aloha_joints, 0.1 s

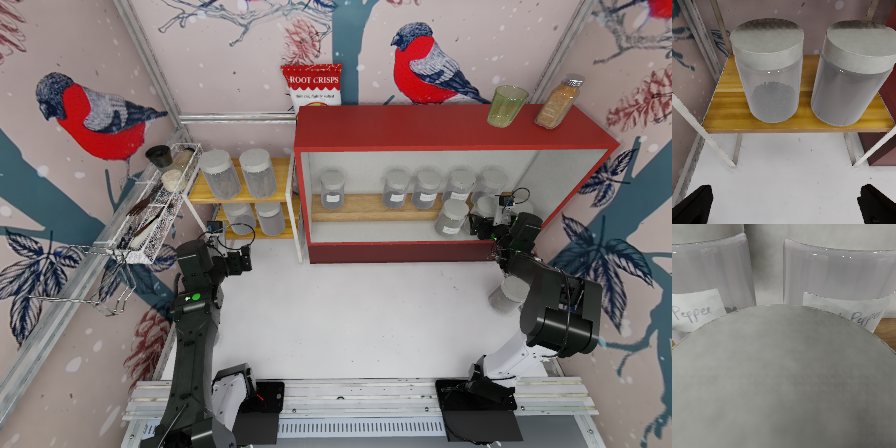R joints -22 97 55 25 -23 -7, 481 -427 205, 96 4 -28, 4 -100 0, 80. L joints 16 52 44 -19 14 7, 321 354 256, 90 0 -44, 0 -100 0, 92. Camera -123 66 883, 65 0 -76, -1 -100 0
[0.277, 0.912, 0.775, -0.328, 0.247, 0.121, 1.00, -0.380, 1.693, 0.953, 0.433, -0.409, -0.122, 0.87]

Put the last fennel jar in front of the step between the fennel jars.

[0.277, 0.912, 0.775, -0.328, 0.247, 0.121, 1.00, -0.383, 1.710, 0.947, 0.452, -0.422, -0.119, 0.80]
